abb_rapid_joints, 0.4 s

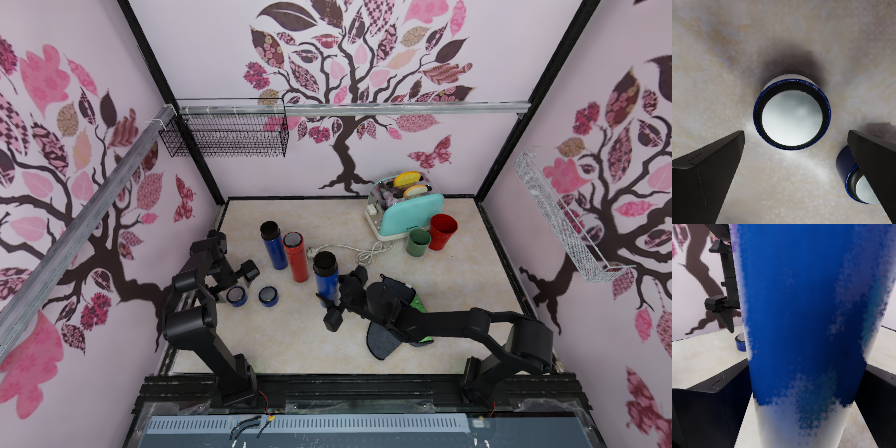R joints 60 93 38 44 2 1, 235 88 173, 52 83 -19, 84 -53 0, 58. L joints 17 100 65 -58 0 -21, 278 389 53, -4 -1 -100, 61 -79 -1, 77. Camera -113 51 881, 63 0 -77, -1 -100 -1
T_ROB_R: MoveAbsJ [59.9,93.1,37.7,44.3,2.2,0.6], vmax, fine, tool0;
T_ROB_R: g_MoveTo 58.3;
T_ROB_L: MoveAbsJ [16.8,99.6,65.1,-57.6,0.2,-20.5], vmax, fine, tool0;
T_ROB_L: g_MoveTo 77.4;

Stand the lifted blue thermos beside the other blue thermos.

T_ROB_R: g_MoveTo 43.8;
T_ROB_L: MoveAbsJ [13.0,85.6,67.5,-67.6,3.3,-11.4], vmax, fine, tool0;
